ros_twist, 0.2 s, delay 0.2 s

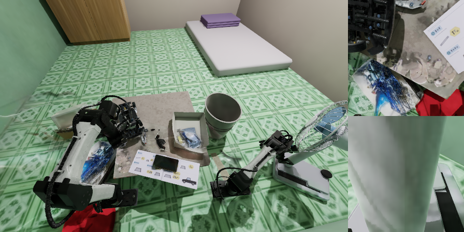R 166 -848 -88, -53 -82 -23, -84 54 2, 93. L 247 272 235, 20 -2 -98, -85 -51 -17, 93. Camera -117 8 849, 62 -4 -79, -8 -100 -1

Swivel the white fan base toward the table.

right_twist: {linear: {x: 0.000, y: -0.003, z: -0.003}, angular: {x: -0.01, y: 0.00, z: 0.02}}
right_gripper: {position: 0.092}
left_twist: {linear: {x: 0.000, y: 0.000, z: 0.000}, angular: {x: 0.00, y: 0.00, z: 0.00}}
left_gripper: {position: 0.094}
